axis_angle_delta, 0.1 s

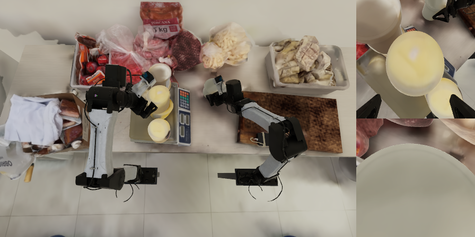R 447 -104 73, 59 39 -71, 50 -86 -7, 93. L 294 223 308, 32 -41 -85, -68 -72 10, 95. Camera 16 89 954, 30 1 -95, 1 -100 -1

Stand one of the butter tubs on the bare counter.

right position: 1.4 -0.2 -1.4; rotation: -0.01 -0.85 -0.53 4.7; gripper: 7.8
